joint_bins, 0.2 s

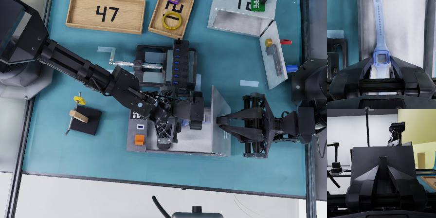R joints 45 14 61 -140 99 170, -153 -128 212, -3 94 34, 100 3 -1, 14. L joints -17 26 11 18 28 -33, -126 -30 32, 1 -45 -89, -100 -3 0, 34. Camera -250 14 790, 20 1 -98, 8 -100 1

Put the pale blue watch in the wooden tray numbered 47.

128 128 128 128 128 128 29 128 124 126 125 134 132 81
